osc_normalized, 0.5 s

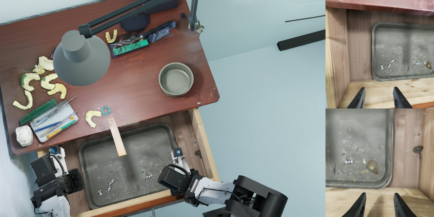R 177 -89 -43, 36 5 -93, -2 -100 -6, 43. L 252 248 66, 29 -15 -95, 0 -99 15, 42. Camera 9 19 1354, 29 -8 -95, -27 -96 0

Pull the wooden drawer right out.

[-0.041, 0.002, 0.000, 0.001, -0.003, 0.001, 0.10, -0.004, -0.002, -0.143, 0.002, 0.004, 0.001, 0.11]
